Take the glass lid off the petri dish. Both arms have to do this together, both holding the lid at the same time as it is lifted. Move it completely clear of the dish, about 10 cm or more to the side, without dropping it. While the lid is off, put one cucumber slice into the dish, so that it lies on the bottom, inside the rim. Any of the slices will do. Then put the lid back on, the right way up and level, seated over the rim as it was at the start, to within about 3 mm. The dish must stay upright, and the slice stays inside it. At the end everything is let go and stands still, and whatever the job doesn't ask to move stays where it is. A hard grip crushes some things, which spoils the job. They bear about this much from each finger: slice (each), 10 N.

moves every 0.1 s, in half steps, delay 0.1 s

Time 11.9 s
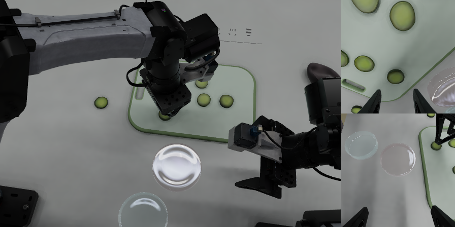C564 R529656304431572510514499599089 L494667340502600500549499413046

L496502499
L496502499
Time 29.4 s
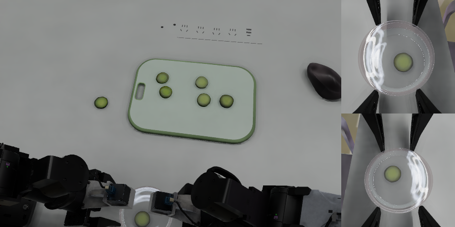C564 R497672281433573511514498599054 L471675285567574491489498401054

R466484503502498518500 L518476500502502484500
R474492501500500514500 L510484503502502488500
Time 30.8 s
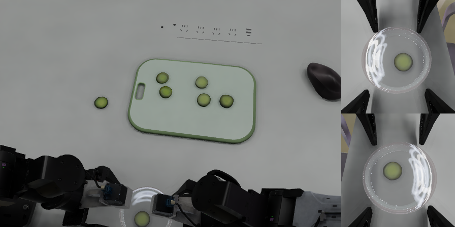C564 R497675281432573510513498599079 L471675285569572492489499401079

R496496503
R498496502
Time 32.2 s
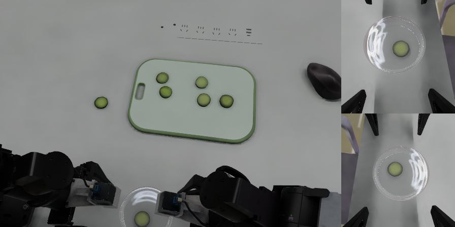C564 R500666280431572510514499599089 L464670286565575492488500401089

R545452492499498492500 L468428500496502501500
R529468494501498496500 L482446498498502500500
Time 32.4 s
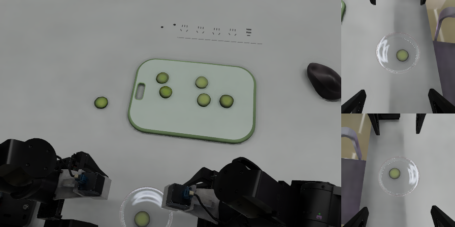C564 R502657280429569511515499599089 L463660287570572493489501401089

R519492493501498494500 L491472495
R512500496501498494500 L497480496
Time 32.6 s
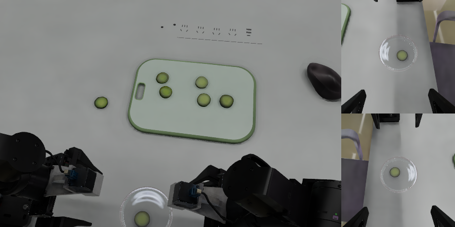C564 R504654280429569511515499599089 L461657287569572493489501401089

R506500499 L501482496
L505478495
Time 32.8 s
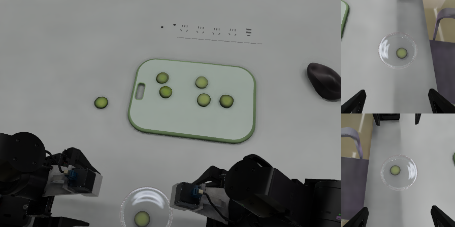C564 R505654280430570511515500599089 L460658287568573493489501401089

L510476497497502494500
L512476496497502494500
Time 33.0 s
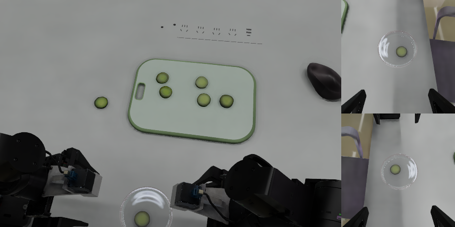C564 R505654280430571511515500599089 L460658287567574493489501401089

L510478497497502494500
L506488497
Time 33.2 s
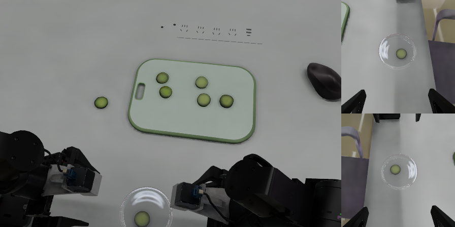C564 R505654280430571511514499599089 L461656287569572492488500401089

L502496498
hold
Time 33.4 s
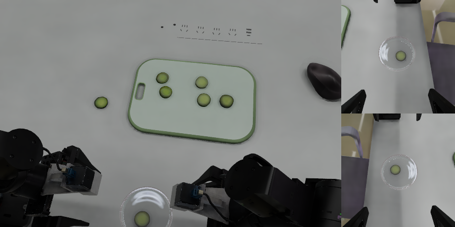C564 R505654280430571511514499599089 L461655286569572492488500401089

hold
hold
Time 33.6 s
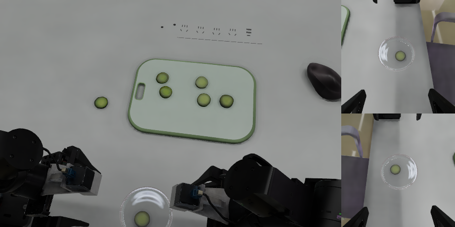C564 R505654280430571510514499599089 L461655286569572491488500401089

hold
hold
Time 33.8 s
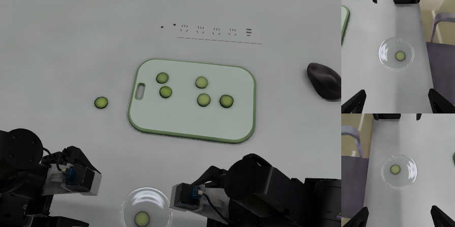C564 R505654280430571510514499599089 L461655286569572491488500401089

hold
hold
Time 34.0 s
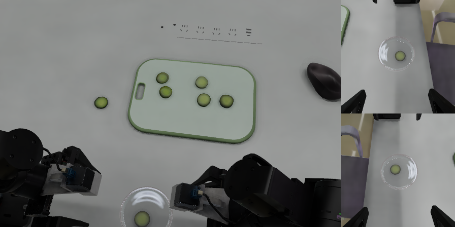C564 R505654280430571510514499599089 L461655286569572491488500401089

hold
hold
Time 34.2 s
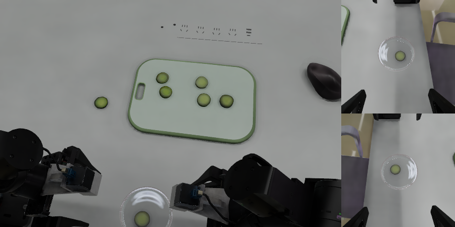C564 R505654280430571510514499599089 L461655286569572491488500401089

hold
hold
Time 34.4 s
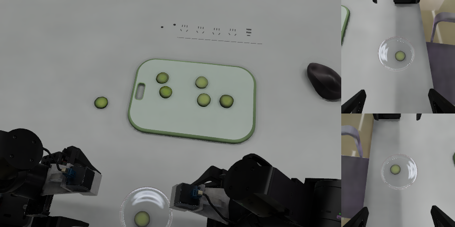C564 R505654280430571510514499599089 L461655286569572491488500401089

hold
hold
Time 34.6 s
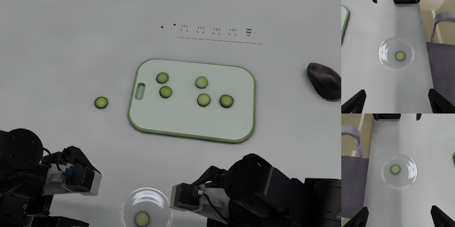C564 R505654280430571510514499599089 L461655286569572491488500401089

done
